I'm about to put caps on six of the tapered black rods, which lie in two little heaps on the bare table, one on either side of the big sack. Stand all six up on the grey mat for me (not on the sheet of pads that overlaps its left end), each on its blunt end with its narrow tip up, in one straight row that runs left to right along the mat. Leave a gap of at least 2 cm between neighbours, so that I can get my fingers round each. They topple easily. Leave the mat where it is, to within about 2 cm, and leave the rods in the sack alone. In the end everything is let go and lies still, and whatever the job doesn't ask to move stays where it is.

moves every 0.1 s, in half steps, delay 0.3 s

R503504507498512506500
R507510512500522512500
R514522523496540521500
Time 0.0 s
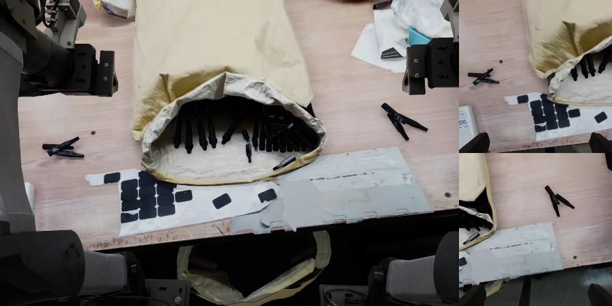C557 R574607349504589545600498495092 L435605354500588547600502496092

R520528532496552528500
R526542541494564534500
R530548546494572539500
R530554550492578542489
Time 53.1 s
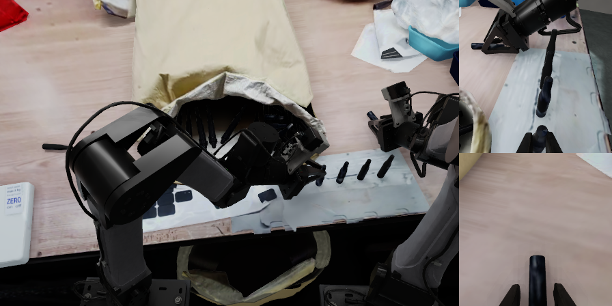C557 R579678387470555578593499536031 L540665345589540520525492404013

R500500500499498502489 L500502500500500500518
R498500499500498500493
R497502498499498502493
R496504495497498501493
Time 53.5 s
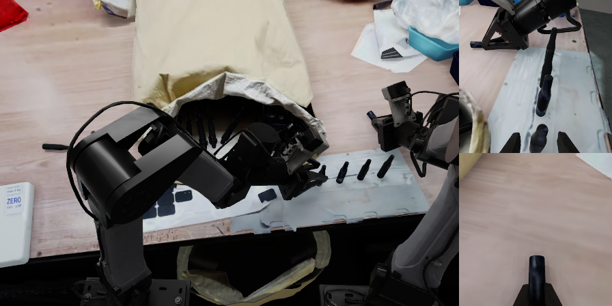C557 R580678387470555578593499536014 L540666344589540520525491404035

R496504495
R496504495
R496504495
R498502496
R495498492496500502490 L493494496499500502500
R494492491495500504490 L485492493
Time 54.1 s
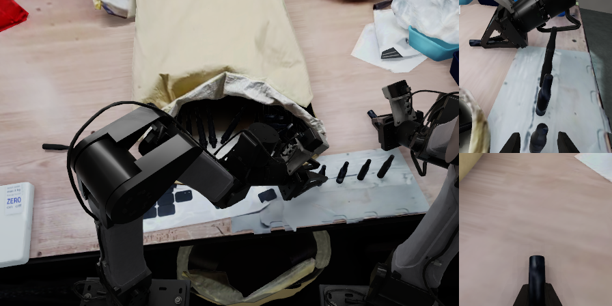C557 R580678387470555578593499536014 L540666344589540520525491404035

R494478487491500506490 L473486487497502505500
R494464484487502509490 L463474483497504505500
R498464473472518518490 L452452479497506505500
R505464470461536527490 L444442473497508505500
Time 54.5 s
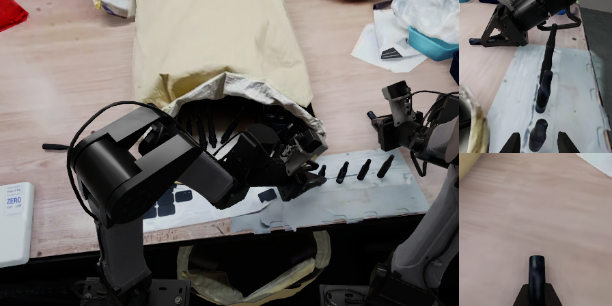C557 R579678387470555578593500536014 L538667344589542520526490404035

R513468465452548534490 L434460474498508518500
R513476458448552536490 L428484475497510531500
R512482448445556538490 L415502476496512543500
R511484443442558539490 L403504478496514547500
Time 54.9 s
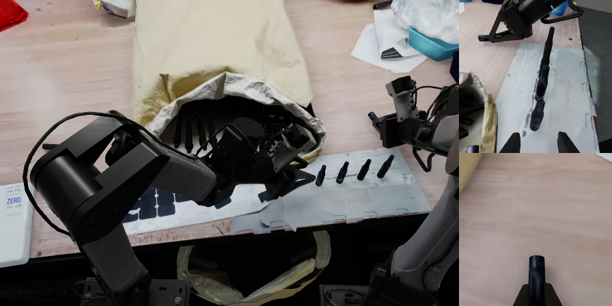C557 R579675384470563572595513529014 L531660343589542519526489404035

R512482441443558537490 L390484486497514548500
R512478441444558535490 L382472488500516548500
R512478437445558534490 L368466487501518550500
R511478435445558534490 L357470482499518554500
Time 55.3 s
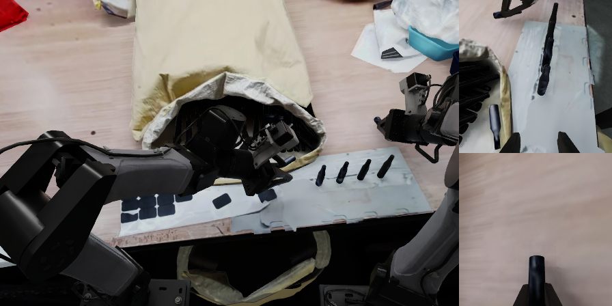C557 R580673379473575561594534500014 L518659342580557517526493404035

R510476433444558531490 L341468481497520557500
R513476432444558531490 L330464479497520560500
R512476429444560531490 L321462482498520563500
R510480428442560531490 L321462482495520563500
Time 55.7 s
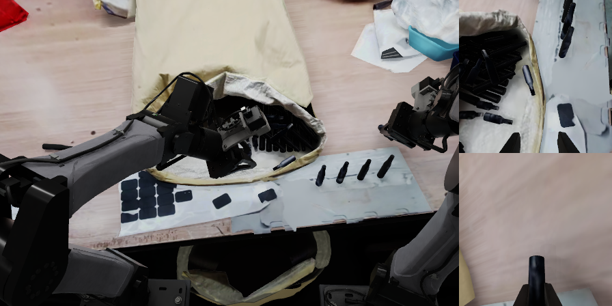C557 R580671373472584547583545468014 L499653348567572518525501403035

R507484426439558532490 L320468484493518562500
R503488426438558534490 L321476487487518561500
R500496422435558534490 L319488486483518560500
R499500421432558535490 L321490490481518559500
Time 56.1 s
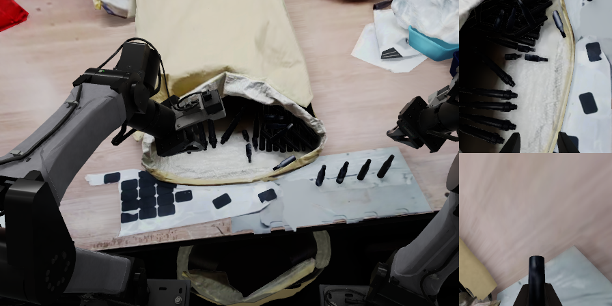C557 R582666367470589535564546439014 L473645355547585523523513404035

R498498422432556535490 L320498491479516558500
R497494427432554535490 L321502494479516558500
R497494431438550534490 L320514499478516557500
R496494436442548531490 L321520504478514557500
